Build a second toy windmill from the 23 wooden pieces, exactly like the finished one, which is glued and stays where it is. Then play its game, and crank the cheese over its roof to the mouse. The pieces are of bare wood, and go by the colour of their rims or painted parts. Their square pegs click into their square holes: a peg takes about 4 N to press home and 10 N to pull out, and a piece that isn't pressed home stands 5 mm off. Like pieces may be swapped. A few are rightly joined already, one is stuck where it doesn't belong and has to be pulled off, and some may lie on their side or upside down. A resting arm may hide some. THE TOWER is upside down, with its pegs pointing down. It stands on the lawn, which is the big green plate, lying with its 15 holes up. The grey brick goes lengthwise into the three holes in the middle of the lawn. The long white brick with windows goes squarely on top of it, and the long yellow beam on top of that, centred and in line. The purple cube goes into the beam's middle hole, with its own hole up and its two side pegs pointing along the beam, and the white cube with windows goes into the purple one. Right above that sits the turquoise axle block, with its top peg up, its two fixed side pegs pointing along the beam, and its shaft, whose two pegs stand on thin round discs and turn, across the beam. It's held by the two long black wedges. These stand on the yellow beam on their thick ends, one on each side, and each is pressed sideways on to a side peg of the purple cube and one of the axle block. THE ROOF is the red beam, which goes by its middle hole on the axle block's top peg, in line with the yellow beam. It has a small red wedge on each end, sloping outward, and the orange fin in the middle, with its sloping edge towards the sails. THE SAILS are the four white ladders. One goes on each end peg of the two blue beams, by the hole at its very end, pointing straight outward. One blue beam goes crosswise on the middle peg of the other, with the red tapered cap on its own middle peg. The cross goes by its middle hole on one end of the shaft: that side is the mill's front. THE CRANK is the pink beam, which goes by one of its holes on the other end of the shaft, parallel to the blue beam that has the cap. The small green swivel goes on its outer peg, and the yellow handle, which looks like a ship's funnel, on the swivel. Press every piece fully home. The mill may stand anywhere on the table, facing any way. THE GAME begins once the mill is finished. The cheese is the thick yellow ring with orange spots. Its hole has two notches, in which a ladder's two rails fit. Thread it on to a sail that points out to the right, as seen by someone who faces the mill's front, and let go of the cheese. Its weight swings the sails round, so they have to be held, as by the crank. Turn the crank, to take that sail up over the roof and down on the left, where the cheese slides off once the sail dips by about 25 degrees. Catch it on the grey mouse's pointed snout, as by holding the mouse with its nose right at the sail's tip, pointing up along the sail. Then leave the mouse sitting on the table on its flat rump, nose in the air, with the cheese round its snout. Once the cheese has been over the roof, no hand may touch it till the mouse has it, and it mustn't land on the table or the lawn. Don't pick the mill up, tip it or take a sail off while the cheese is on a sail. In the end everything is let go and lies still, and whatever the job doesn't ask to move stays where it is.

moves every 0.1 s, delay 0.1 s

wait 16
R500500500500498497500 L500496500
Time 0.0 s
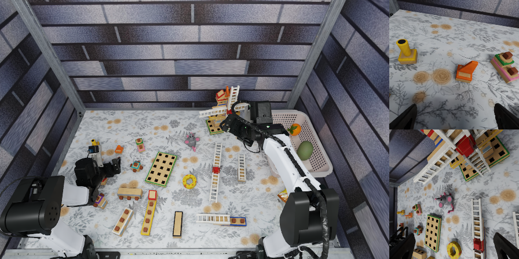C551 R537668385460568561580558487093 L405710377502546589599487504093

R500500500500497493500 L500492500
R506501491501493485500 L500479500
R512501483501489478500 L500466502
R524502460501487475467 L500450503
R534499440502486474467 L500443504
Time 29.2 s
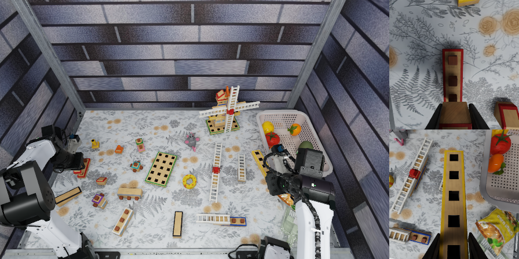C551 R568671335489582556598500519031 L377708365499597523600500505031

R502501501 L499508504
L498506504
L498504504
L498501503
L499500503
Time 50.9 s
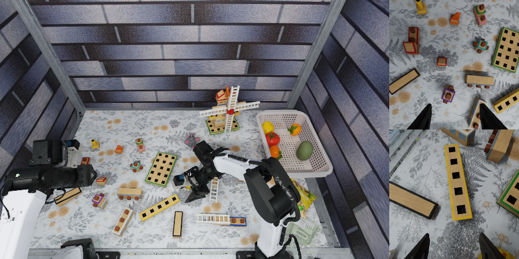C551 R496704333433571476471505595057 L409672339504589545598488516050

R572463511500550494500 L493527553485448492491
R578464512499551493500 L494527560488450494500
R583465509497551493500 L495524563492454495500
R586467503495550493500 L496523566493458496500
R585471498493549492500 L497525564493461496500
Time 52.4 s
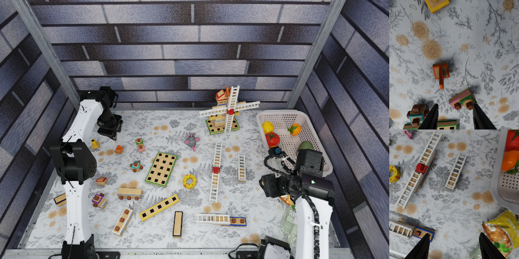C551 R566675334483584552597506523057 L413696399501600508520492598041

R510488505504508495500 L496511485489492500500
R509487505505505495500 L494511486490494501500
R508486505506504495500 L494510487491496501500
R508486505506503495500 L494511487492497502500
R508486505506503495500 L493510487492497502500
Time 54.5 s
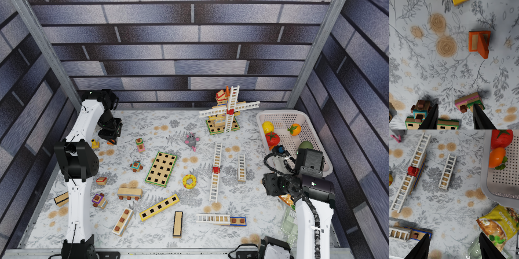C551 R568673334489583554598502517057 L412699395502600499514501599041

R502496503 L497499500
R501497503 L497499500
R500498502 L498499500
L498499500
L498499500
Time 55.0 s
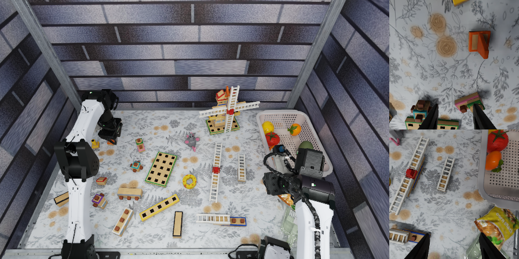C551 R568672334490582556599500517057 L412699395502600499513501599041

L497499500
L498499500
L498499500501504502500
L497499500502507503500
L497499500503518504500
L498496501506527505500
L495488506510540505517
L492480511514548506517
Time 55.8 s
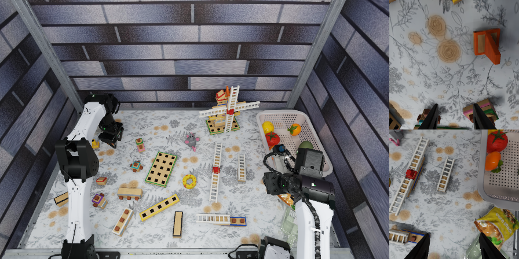C551 R568672335490582556599500517057 L411705393500600494531506595048

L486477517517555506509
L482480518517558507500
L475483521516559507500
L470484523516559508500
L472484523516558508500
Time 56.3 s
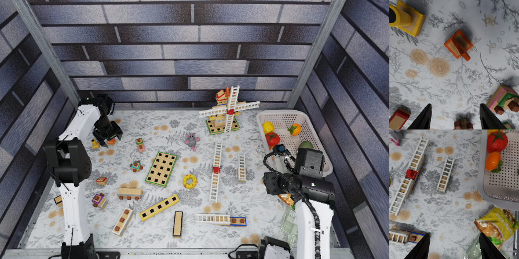C551 R568672335490582556599500517057 L405704396498600507582498557057

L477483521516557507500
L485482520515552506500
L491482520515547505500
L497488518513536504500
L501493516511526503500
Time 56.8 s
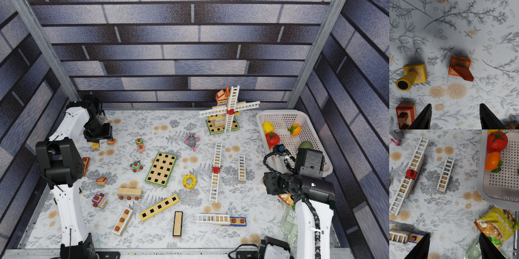C551 R568672335490582556599500517057 L396705399501599515600499505057

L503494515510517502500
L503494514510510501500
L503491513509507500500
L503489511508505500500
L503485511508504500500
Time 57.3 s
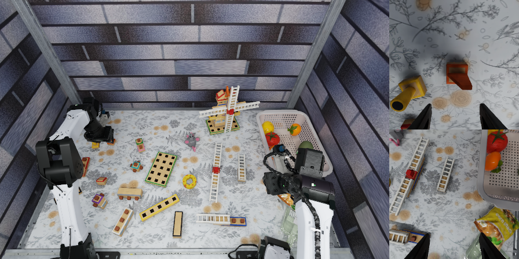C551 R568672335490582556599500517057 L397708400502599517600500493057

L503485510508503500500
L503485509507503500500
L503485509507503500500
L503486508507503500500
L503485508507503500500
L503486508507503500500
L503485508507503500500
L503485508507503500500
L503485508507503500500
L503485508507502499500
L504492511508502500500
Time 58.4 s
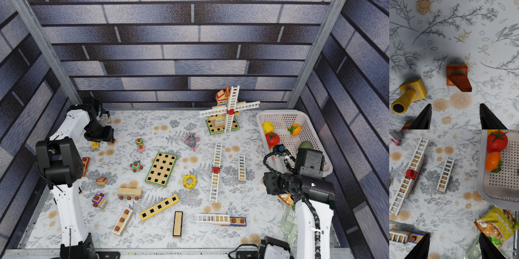C551 R568672335490582556599500517057 L397709401502598518600500493057

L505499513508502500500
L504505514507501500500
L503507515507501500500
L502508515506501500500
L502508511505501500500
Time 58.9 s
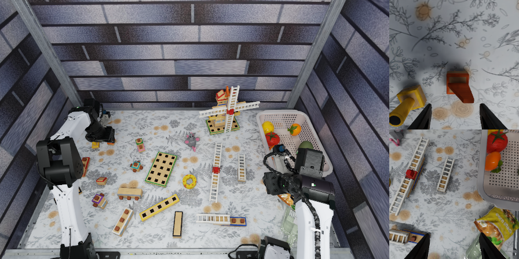C551 R568672335490582556599500517057 L396711403501597522600500493057

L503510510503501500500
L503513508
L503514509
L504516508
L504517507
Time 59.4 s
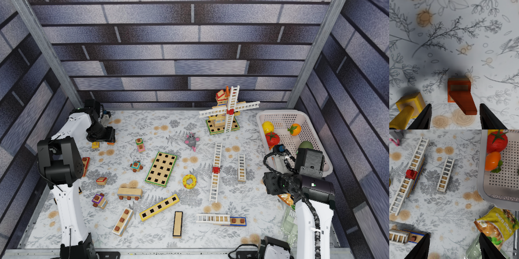C551 R568672335490582556599500517057 L396713405501597524600501493057

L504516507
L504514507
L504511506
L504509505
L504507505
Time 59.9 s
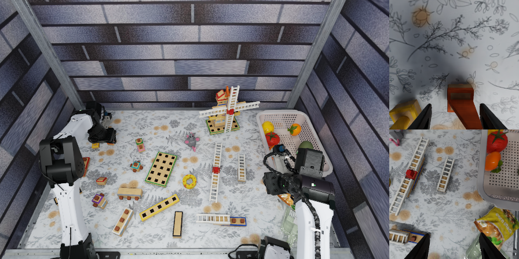C551 R568672335490582556599500517057 L396716406501597524600501493057

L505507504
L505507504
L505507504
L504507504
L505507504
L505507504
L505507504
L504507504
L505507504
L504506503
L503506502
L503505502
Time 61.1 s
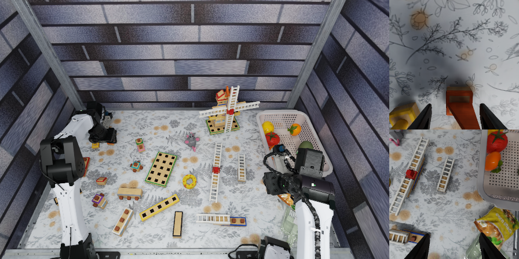C551 R568672335490582556599500517058 L396716406501597525600501492057

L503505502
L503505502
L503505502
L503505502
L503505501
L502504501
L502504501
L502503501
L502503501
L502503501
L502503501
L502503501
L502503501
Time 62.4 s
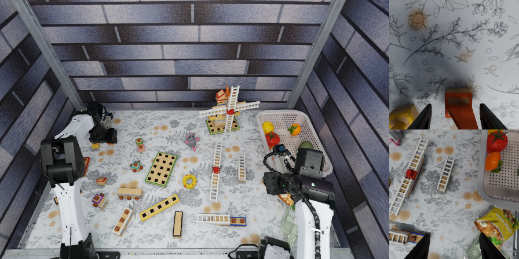C551 R568672335490582556599500517058 L397717407501597525600501492057

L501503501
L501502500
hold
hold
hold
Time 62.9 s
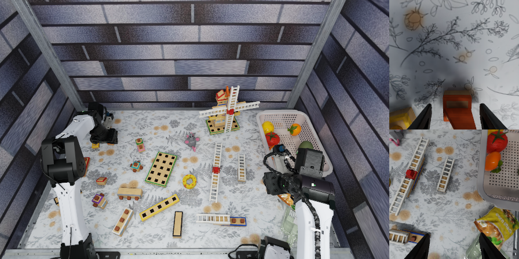C551 R568672335490582556599500517058 L397718407501597525600501492057

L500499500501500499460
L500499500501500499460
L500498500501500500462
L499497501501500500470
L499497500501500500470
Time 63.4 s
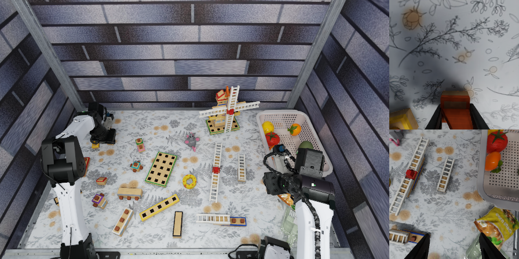C551 R568672335490582556599500517058 L397718407502597525600500492031

L499497500501500500470
L499491500
L499484501
L500471500
L500459498
L505458487501499500490
L511463473501498500490
L519469452500496500490
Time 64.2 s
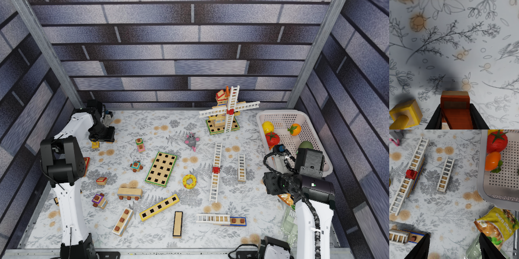C551 R568672335490582556599500517058 L398713404502597523600500492030

L523471443501496500490
L523472443503494501490
L521474446505493502490
L515480461506493502490
L509485474506494502490
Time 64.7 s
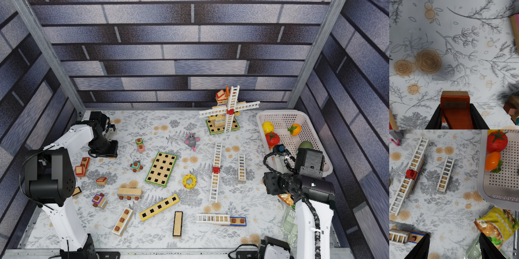C551 R568672335490582556599500517058 L410709377503598517600498495030

L501493493506494502490
L497500500505495502490
L496500504505497502490
L496500505505498502490
L496496505505498502490
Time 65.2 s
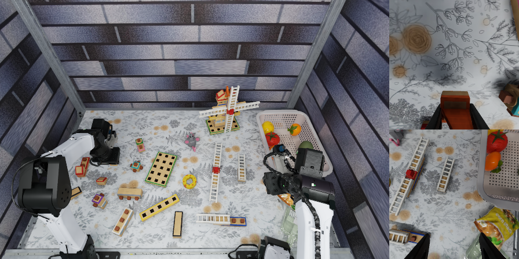C551 R568672335490582556599500517058 L411712374503598519600498499030

L496494504504499502490
L496492504503499502490
L496491503503499502490
L496492503503499502490
L496492503503499502490
L496492502502499502490
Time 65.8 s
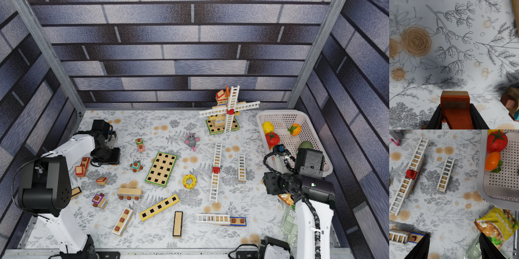C551 R568672335490582556599500517058 L411712374503598520600498499030

L496492502502499502490
L496492501502499502490
L496492501502499502490
L496492501502499502490
L496492501502499502490
L496492501502499502490
L496492501502499502490
L497492501
L498493501
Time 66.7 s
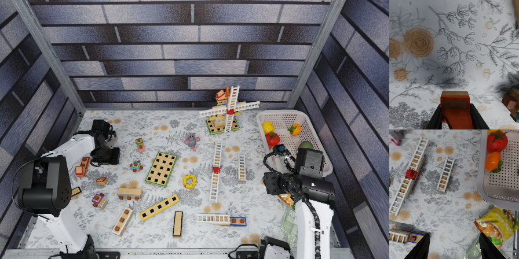C551 R568672335490582556599500517058 L411712374501598521600499499030

L499493501
L499493501
L499493501
L499493501
L499493501
L499494501
L500496500
hold
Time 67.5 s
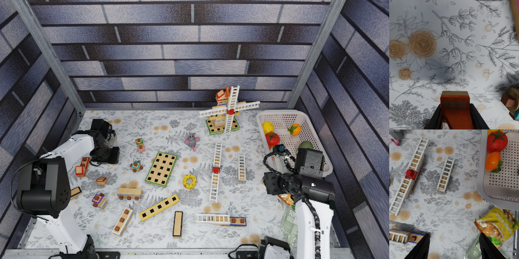C551 R568672335490582556599500517058 L411711375500597522600500499030

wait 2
L500505500
L500511500501499500490
L500511500
L500514500
L500513502
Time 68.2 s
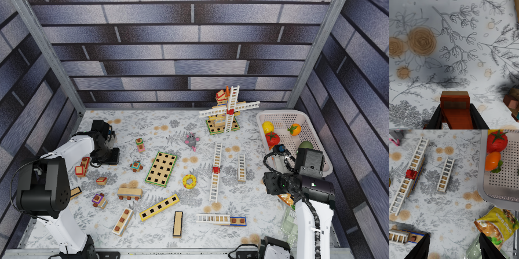C551 R568672335490582556599500517058 L410712374500598522600500500030

L500514503
L500513502
L500514501
L500515501
L500517500
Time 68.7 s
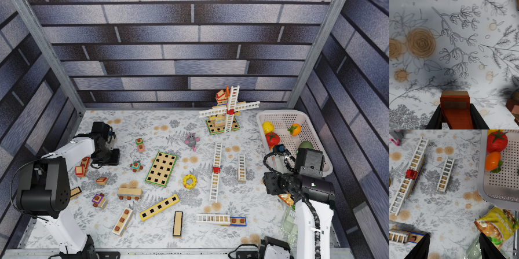C551 R568672335490582556599500517058 L410714374500597524600500501030

L500519500
L500518500
L500516500
L500515499
L500515499
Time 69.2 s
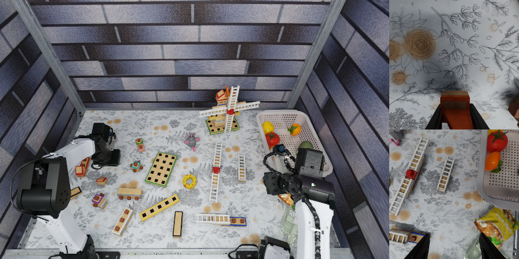C551 R568672335490582556599500517058 L410715375500597526600500501030

L500515498
L500515498
L500515498
L500515498
L500515497
L500515498
L500513497
L500510499
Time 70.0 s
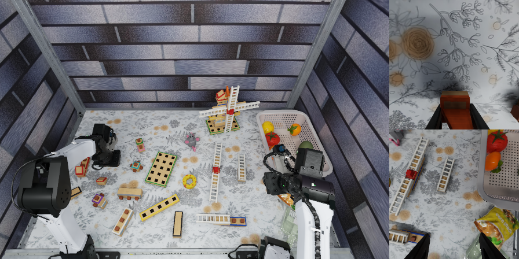C551 R568672335490582556599500517058 L410716375500597525600500501030

L500509499
L500509499
L500509498
L500509498
L500509498
L500509498
L500509498
L500509498
L500508498
L500508498
L500508498
L500507499
L500506499
L500506499
L500506499
L500506499
L500506499
L500506499
L500505499
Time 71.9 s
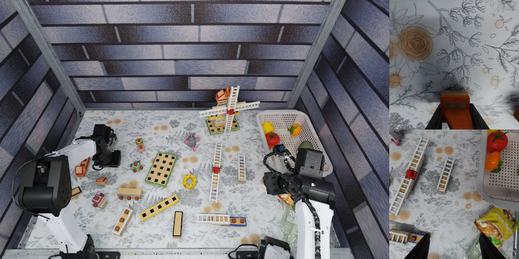C551 R568672335490582556599500517058 L410718375500597524600500501030

L500503499
hold
L500501500500500501528
L500501500500500501528
L500501500500500500525
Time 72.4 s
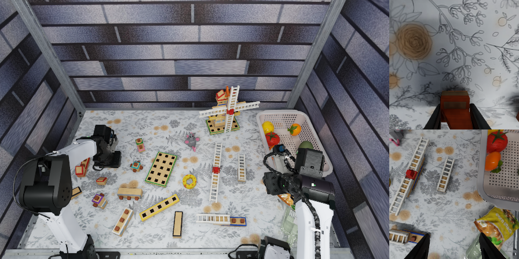C551 R568672335490582556599500517058 L410718375500597524600500501056

hold
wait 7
L500494498
L500487496
L500471492499498500500
L500455490499496499500
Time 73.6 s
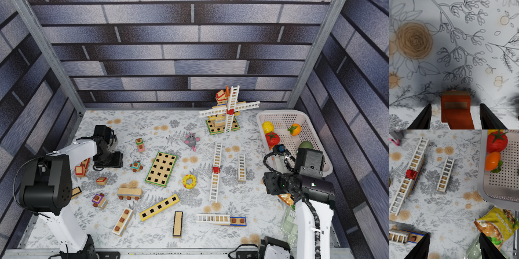C551 R568672335490582556599500517058 L410719373500598521600500501058

L499441495497481496483
L498435500495467492483
L496443500491456489490
L495456492486450486500
L495472487481447484500
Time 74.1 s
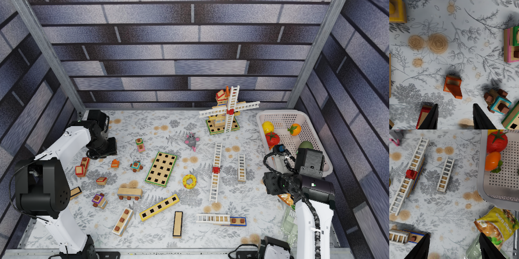C551 R568672335490582556599500517058 L410697377501598521594492534041

L495480485479446483500
L497485486479445483500
L499486488481445483500
L500492489482448484500
L501497489483450485500
